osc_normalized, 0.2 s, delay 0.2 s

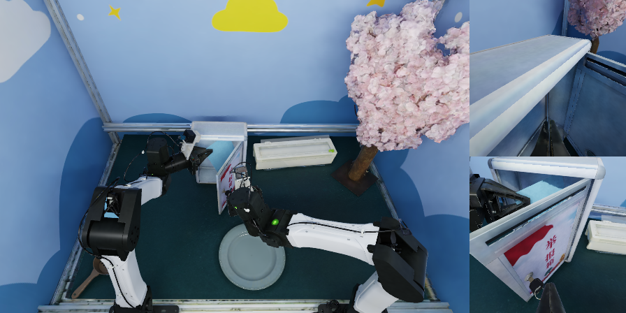R 327 35 208, 88 26 -39, 29 -96 0, 0. L 474 131 211, 53 -84 -12, -84 -54 2, 1. Camera -125 56 895, 64 -2 -76, -1 -100 1

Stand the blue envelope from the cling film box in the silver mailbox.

[0.000, 0.000, 0.000, 0.000, 0.000, 0.000, 1.00, 0.000, 0.000, -0.036, 0.000, 0.000, 0.000, 1.00]
